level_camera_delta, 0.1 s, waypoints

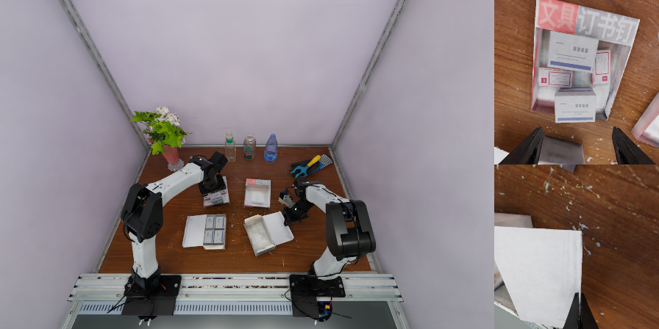R 174 840 354, -35 93 -14, 87 38 32, 1. L -155 784 492, -2 97 23, 93 -7 36, 64. Camera 889, 0 77 64, 100 0 0

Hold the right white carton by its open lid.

R500498500500498500499 L500500500500501500501
